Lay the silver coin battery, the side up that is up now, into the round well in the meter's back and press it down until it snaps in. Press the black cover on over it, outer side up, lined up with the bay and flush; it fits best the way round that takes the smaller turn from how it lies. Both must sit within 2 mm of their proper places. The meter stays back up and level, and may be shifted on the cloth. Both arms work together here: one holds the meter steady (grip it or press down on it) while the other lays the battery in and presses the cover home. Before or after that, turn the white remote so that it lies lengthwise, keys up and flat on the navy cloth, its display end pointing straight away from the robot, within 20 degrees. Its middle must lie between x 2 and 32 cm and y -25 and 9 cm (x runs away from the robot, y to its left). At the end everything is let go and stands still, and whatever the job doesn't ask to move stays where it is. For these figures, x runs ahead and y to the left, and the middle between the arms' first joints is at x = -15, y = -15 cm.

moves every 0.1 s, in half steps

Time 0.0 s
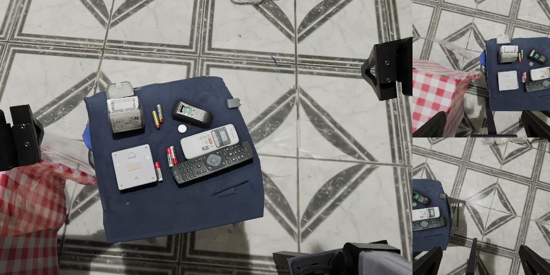C572 R569603312493587549598497520092 L434605284491589545598501518092

L510512503499508502467
L521522506496514502467
L537542514492526507483
L551548520492538509500
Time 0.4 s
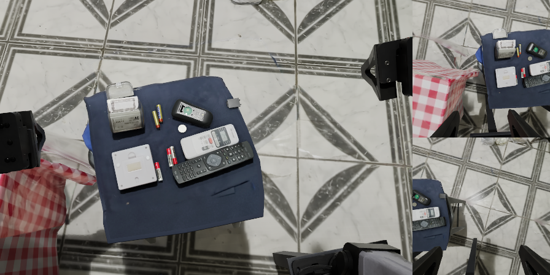C572 R569603312493587549598497520092 L439611285496591540599500510060

L539536518495532509500
L536534519497532510500
L540538524498536512500
L536536519497532510500
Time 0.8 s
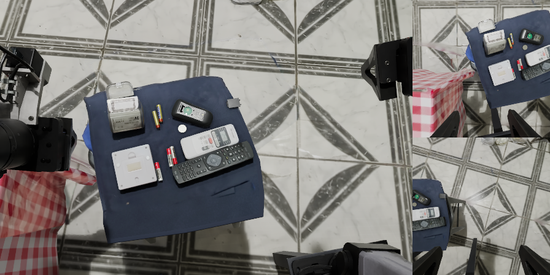C572 R569603312493587549598497520092 L446618287500593536600503492060

L538542520497534510500
L540546524496536512500
L534542522495532509500
L537546524492534509500
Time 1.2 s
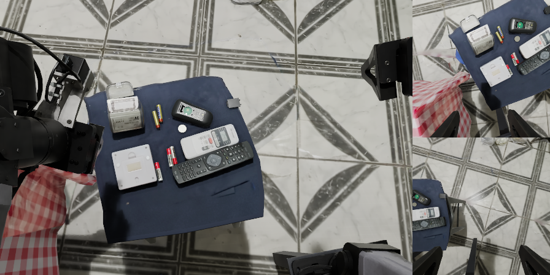C572 R569603312493587549598497520092 L453625289502595532597506476060

L541552525492536509500
L538546520494532508500
L542550521491534508500
L542552524492538509500
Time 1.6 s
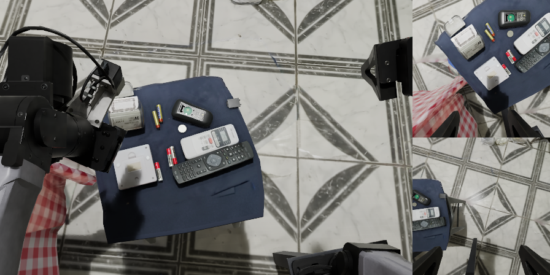C572 R569603312493587549598497520092 L459633292504596527591507460060

L538546520494532508500
L542554518491536508500
L545554521491538508500
L539546518492532507500
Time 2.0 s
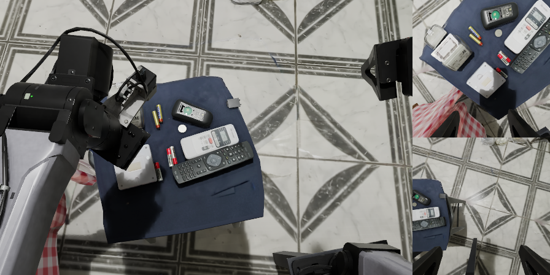C572 R569603312493587549598497520092 L467641295505598521583508444060

L542554515491536508500
L543556517491538508500
L538548513492534507500
L540556514489536507500
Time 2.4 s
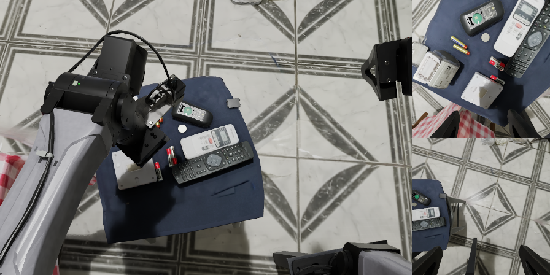C572 R569603312493587549598497520092 L473649297505599516572507431060

L543560514488538508500
L535550510489532507500
L538554513489536507500
L536552516492538507500
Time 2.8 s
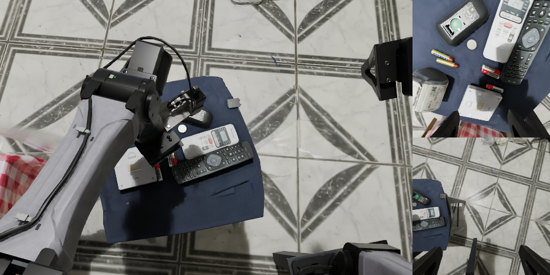C572 R569603312493587549598497520092 L479658299504600508560504420060

L532546515492534507500
L532542515492532507500
L525532517496530505500
L523528519496528505500
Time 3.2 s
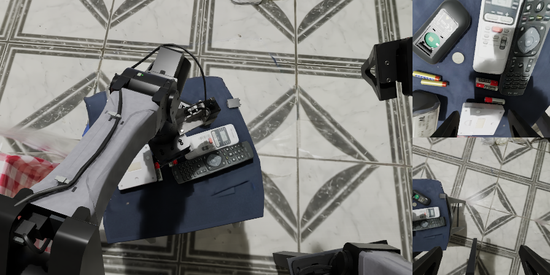C572 R569603312493587549598497520092 L483666300502600503547502412060

L523526516497526503500
L520520513497522503500
L514510511499516502500
L511506512499514502500
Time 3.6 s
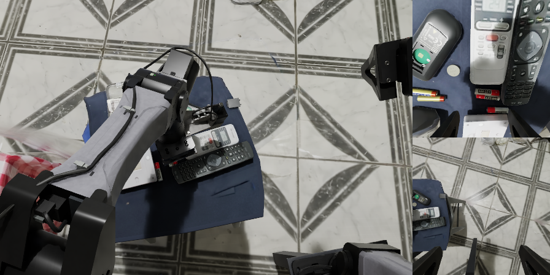C572 R569603312493587549598497520092 L485670301502600502540501408060

L510508510497512503500
L511512509497514503500
L513514506496514505500
L513514506496514502500
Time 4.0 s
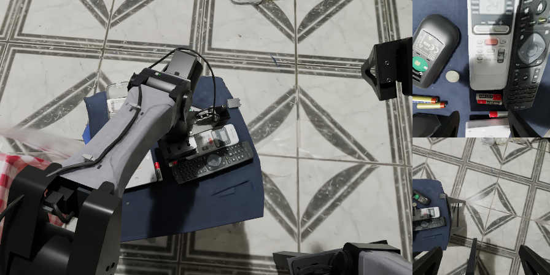C572 R569603312493587549598497520092 L486672302501600501536500407060

L511510506496512502500
L508504506499508502500
L508498506499506502500
L506498505499506502500
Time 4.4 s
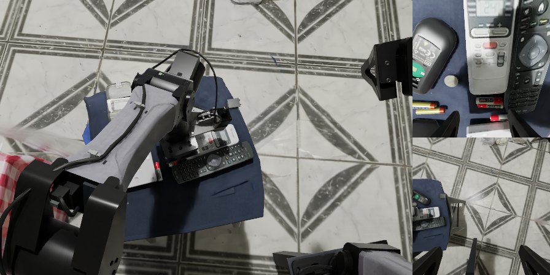C572 R569603312493587549598497520092 L487673302500600500534500406060

L506498505499506502500
L506498502499506502500
hold
L501500496
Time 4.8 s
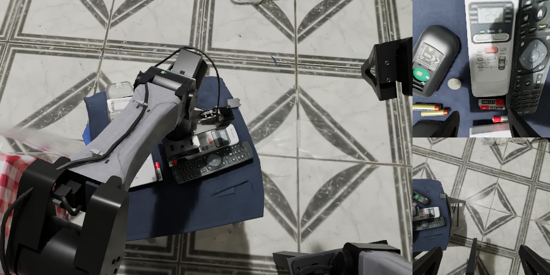C572 R569603312493587549598497520092 L488673303501600501532501405060

L498500496
L497502495
L496500492
L496500492
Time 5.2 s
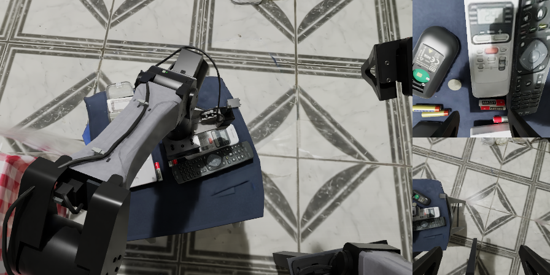C572 R569603312493587549598497520092 L488673303500600501531501405060

L497500495
L498500496
hold
hold
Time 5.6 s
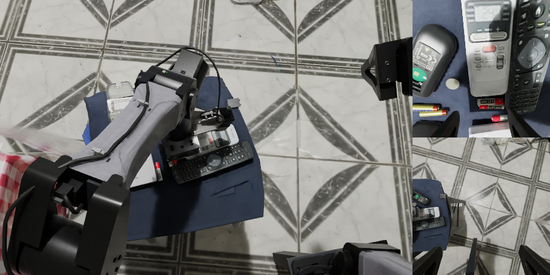C572 R569603312493587549598497520092 L488673303500600500531500405060

hold
L495508496503498503488
L492518494509498505488
L489526491512496507494
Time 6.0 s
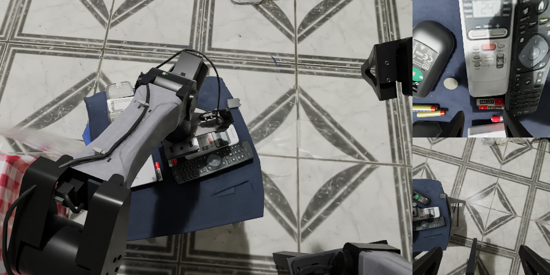C572 R569603312493587549598497520092 L487675301498600499531500405048

L488530493517496508500
L495510506519496502500
L502494517520494498500
L503492515515494497500
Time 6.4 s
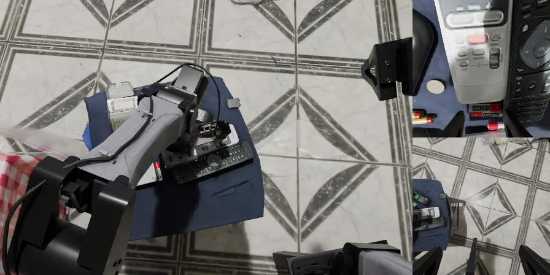C572 R569603312493587549598497520092 L485679299495600501530503405048

L504488514515494497500
L504500511512494497500
L504510508511494496500
L508514512510496498500
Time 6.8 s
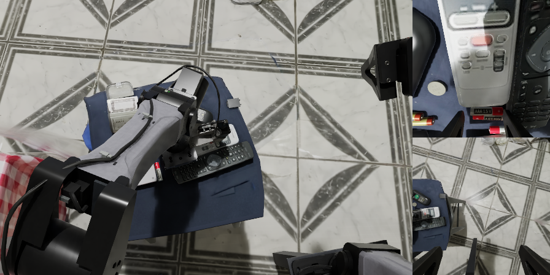C572 R569603312493587549598497520092 L485680300495600503531505405048

L513514516510496498500
L515510523507496498500
L513508526
L509508530
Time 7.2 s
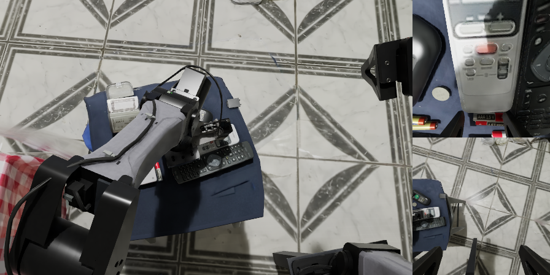C572 R569603312493587549598497520092 L487681302495600506531507405048

L510504536
L506502528
L502504517
L497490507498498499500
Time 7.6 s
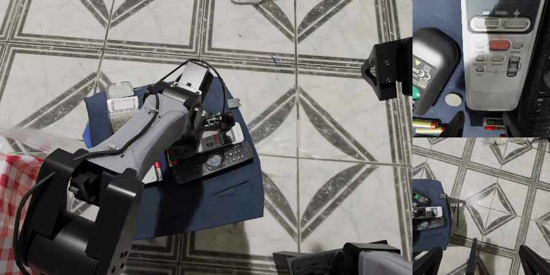C572 R569603312493587549598497520092 L488681305496600507531508405048

L496476505497498497500
L521460506491502495500
L544448509485504493500
L546460506486504492511
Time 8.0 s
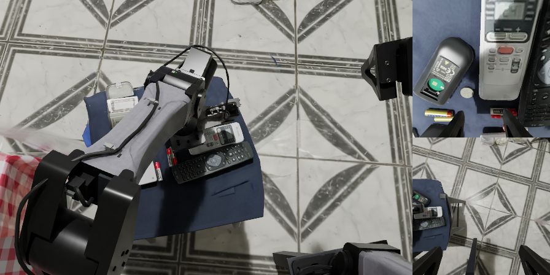C572 R569603312493587549598497520092 L491673309497600508530509405050

L539490490484502495511
L524514473480502497506
L522516479483500496500
L523510490488498496500
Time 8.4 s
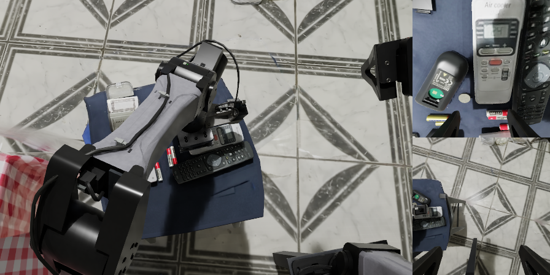C572 R569603312493587549598497520092 L494673308497600503528504404058

L522504495491498495500
L519506495492496494500
L513508493491496495500
L511508493493496497500
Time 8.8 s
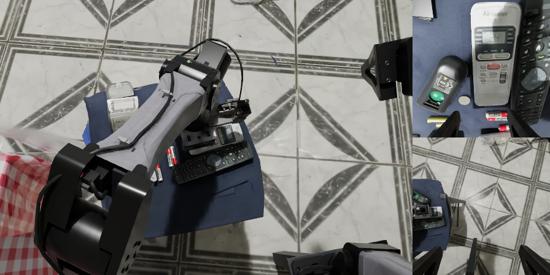C572 R569603312493587549598497520092 L495672308498600502527503404058

L511508493493496497500
L511508493494496495500
L509506495495498496500
L507504495
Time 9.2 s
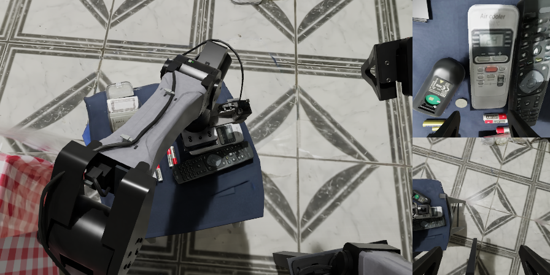C572 R569603312493587549598497520092 L496673307499600500529500404058

L504502498
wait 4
L500508500
L498518499500502500500
L500526497500504500500
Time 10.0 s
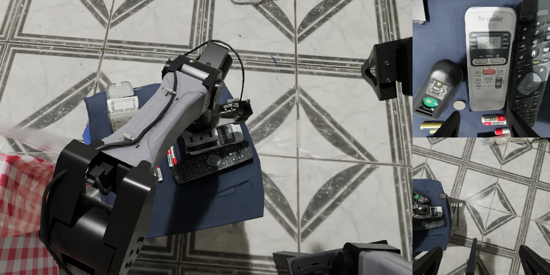C572 R569603312493587549598497520092 L497674307499600499529499404058

L500534497500506500500
L500530497501506498500
L498526496
L500518497
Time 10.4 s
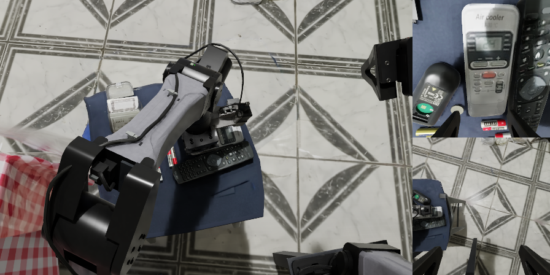C572 R569603312493587549598497520092 L497676307500600499529499404058

L498516499
L498514499
L498514496
L498518499
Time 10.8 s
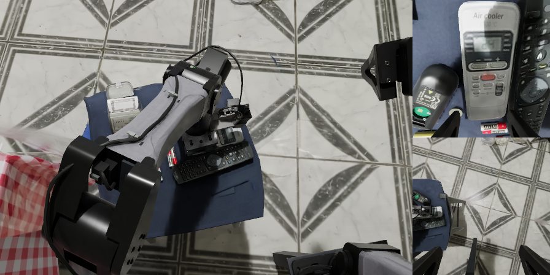C572 R569603312493587549598497520092 L496678306500600499528499404058

L500518500
L500518503
L500522503
L500522500
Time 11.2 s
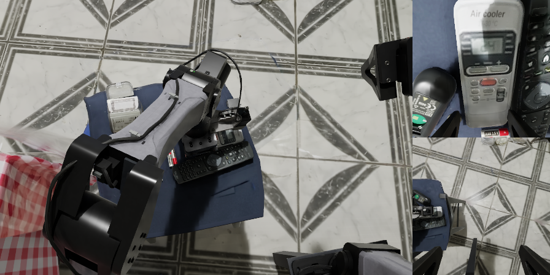C572 R569603312493587549598497520092 L497680306500600499527499404058

L500522500
L499520502
L499512502
L499506502
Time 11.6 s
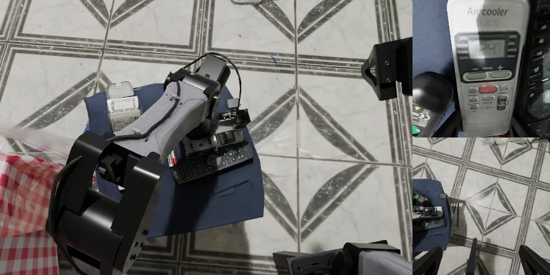C572 R569603312493587549598497520092 L497682306500600499527499404058

L499504502
hold
L499504502
hold
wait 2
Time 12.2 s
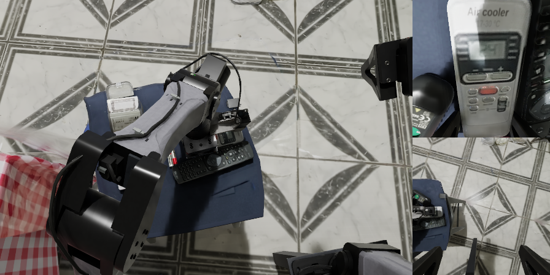C572 R569603312493587549598497520092 L497683307500600500526500404058

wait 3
L498500499
L498500496
L499500494499500502493
L499498494499500502493
L501498496499500502487
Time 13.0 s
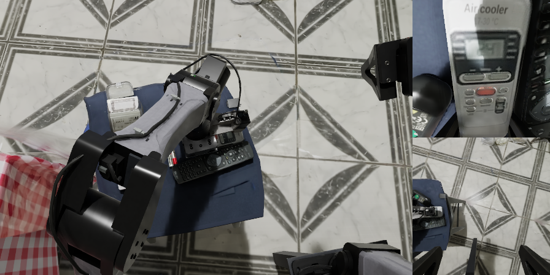C572 R569603312493587549598497520092 L497683306500600499526499404053

L501498496499500502490
L501496496500500500491
L500498497500500500491
L500498497
L500486497
L500474497
L500448497
L500420497
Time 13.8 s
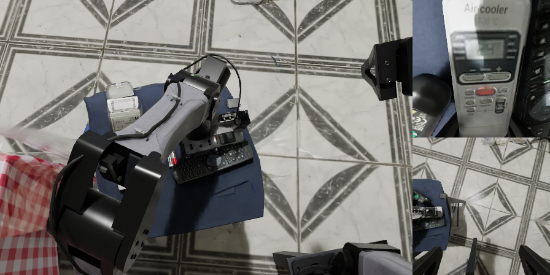C572 R569603312493587549598497520092 L496683306500600498526498404053

L500410497
L503406505
L504420508507500498490
L504434508507500498490
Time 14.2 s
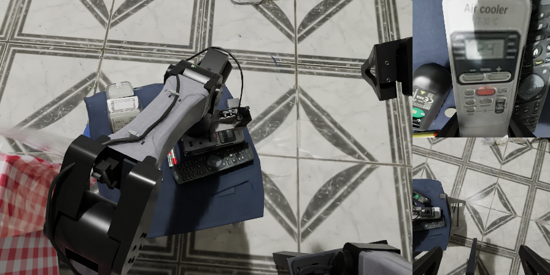C572 R569603312493587549598497520092 L496677305499600496526496404053

L502444507507500498490
L504448508510500498490
L506448512511500496490
L506448515511500496490
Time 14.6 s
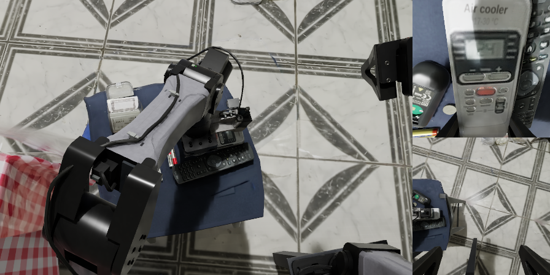C572 R569603312493587549598497520092 L496675304499600495526496404053

L504454514510498498490
L501470511507498498490
L499490502
L497504497
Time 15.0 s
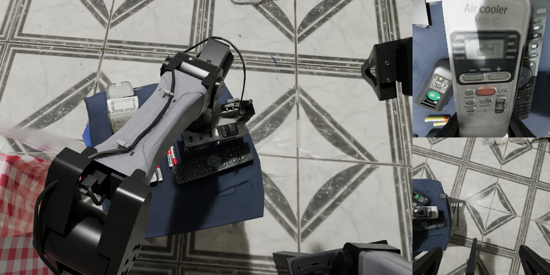C572 R569603312493587549598497520092 L497670306500600500526499403053

L497506500
L499506502
L499506502
L499506502
L499506502
L499504502
L499504502
L499504502
L500504500
L506506492500490500490
L511506483501480498490
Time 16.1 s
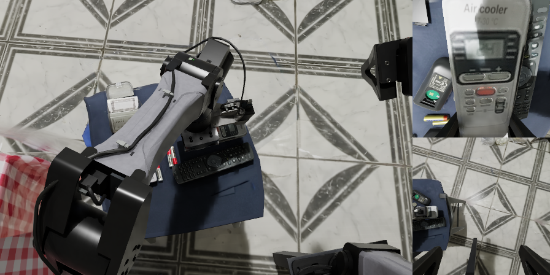C572 R569603312493587549598497520092 L497670306500600499528499404052

L519506469501466498490
L525506456503456497490
L532498454505450497490
L533490459509446495490
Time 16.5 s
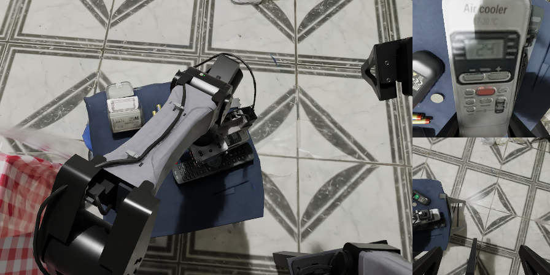C572 R569603312493587549598497520092 L500672299499600497546498411052

L534490464512442494490
L531494461511440493490
L531496461511440493490
L530496463511440493490
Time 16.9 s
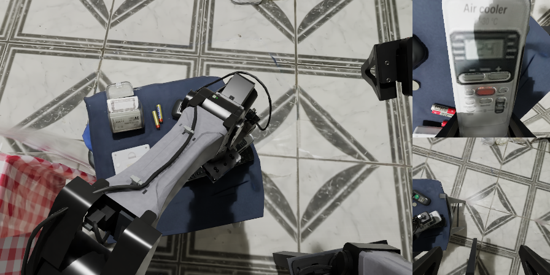C572 R569603312493587549598497520092 L505672291500600499568500426052

L532496464511440493490
L532496464511440493490
L532498464511440493490
L530498465511438493490
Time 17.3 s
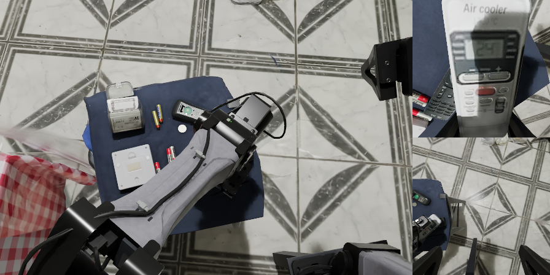C572 R569603312493587549598497520092 L509672284500600501585500447052

L529498464512438494490
L528498466512438494490
L526498464512438494490
L528498466512438494490
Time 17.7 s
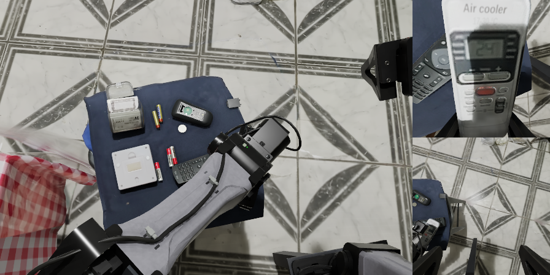C572 R569603312493587549598497520092 L514672277500600503596501472052

L525498466512438494490
L525498466512438494490
L523500465511438496490
L523500465511438496490
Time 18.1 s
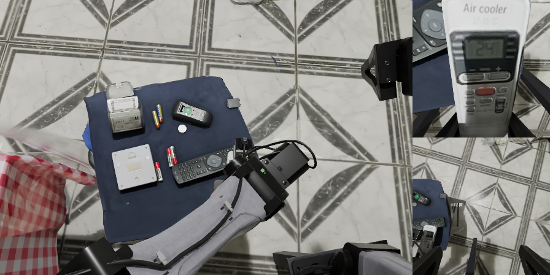C572 R569603312493587549598497520092 L519672270499600506600501499052

L521504468511438496490
L515508471511438496490
L507522482509452495490
L501534493508468496490
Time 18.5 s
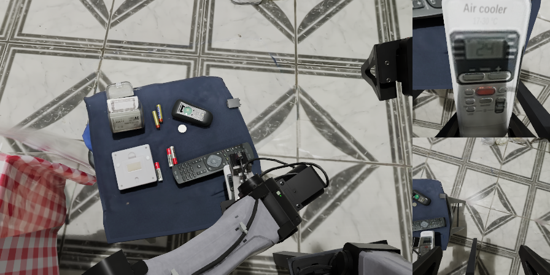C572 R569603312493587549598497520092 L522674265498600507597500524052

L498538499508482496490
L502536501508490499490
L503532503507494501490
L500534503506498502490
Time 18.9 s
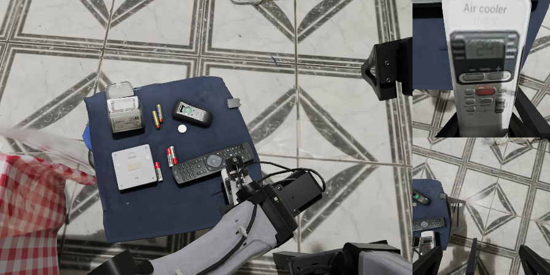C572 R569603312493587549598497520092 L523677264501600509595497530052

L493538502
L490540500503500505490
L490540500503500505490
L490540500
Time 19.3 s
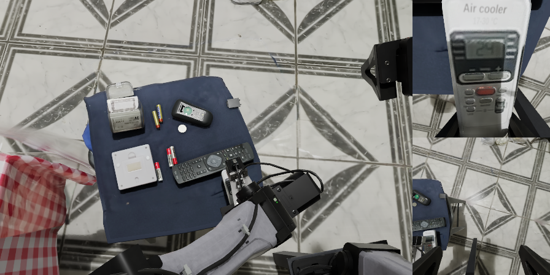C572 R569603312493587549598497520092 L524679265501600509595496530052

L490536500
L490530500
L490524500
L490522500
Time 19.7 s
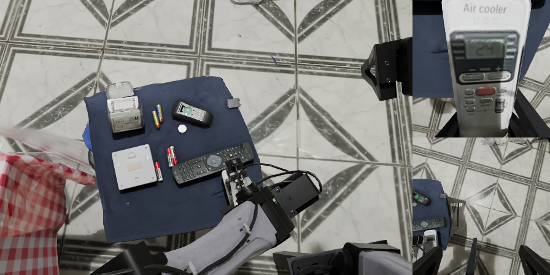C572 R569603312493587549598497520092 L524681265501600509595496530052

L488522498503500505490
L487522497503500505490
L488518498
L494510501
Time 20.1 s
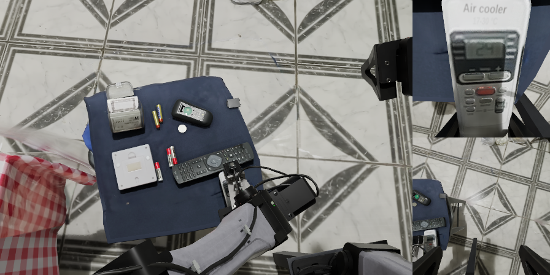C572 R569603312493587549598497520092 L522683264499599510595498530052

L500502503
hold
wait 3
L498506499
L498514496
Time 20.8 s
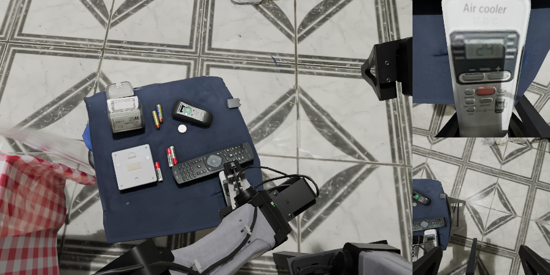C572 R569603312493587549598497520092 L522684265499599511595497530052

L500518497
L500520497
L503514500
L504506501
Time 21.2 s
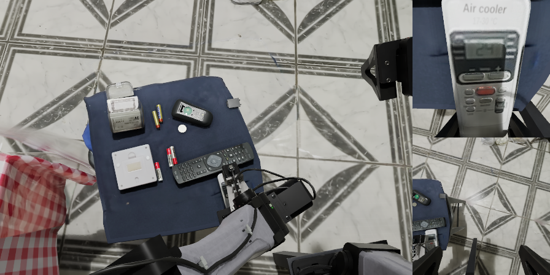C572 R569603312493587549598497520092 L522687264498599511595498530052

L504502501
L504500501
hold
hold
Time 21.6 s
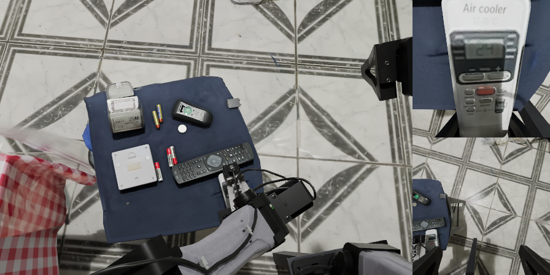C572 R569603312493587549598497520092 L522687264499599511595498530052

L502500501501500498514
L502500501501500498514
L500500500500500500511
hold
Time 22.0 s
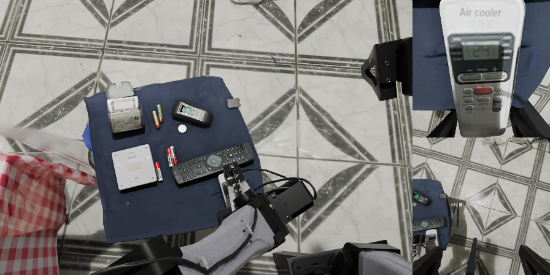C572 R569603312493587549598497520092 L523687264499599512595497530065

hold
hold
R489512501499498504460 L498482499
R479526504501496508460 L498466499
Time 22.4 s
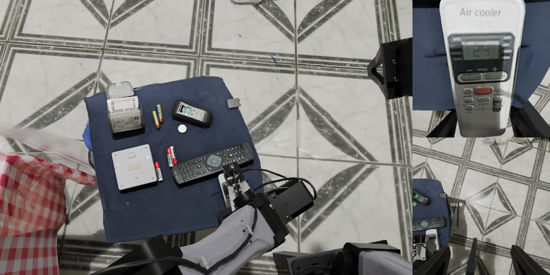C572 R569605312492588548598497520063 L522687264499599511595497530066

R462546506502492517460 L493438502
R444552512506488525460 L491412511500504500500
R433544516512486530460 L495394519503506497500
R430540521515486533476 L481412536503514497465
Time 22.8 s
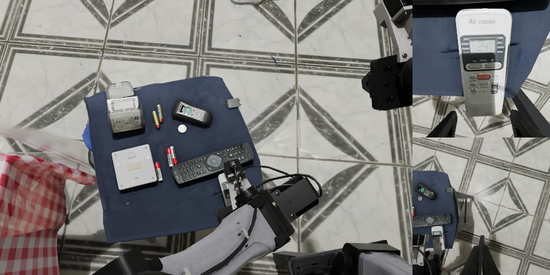C572 R563617311482589543597507525003 L522678265499599512596498529058

R427540524517486534494 L456442549499522502465
R426542525517486534500 L438466558496528505482
R443520523517490527500 L456470542497526503500
R442518525516490528500 L465470541497530500500
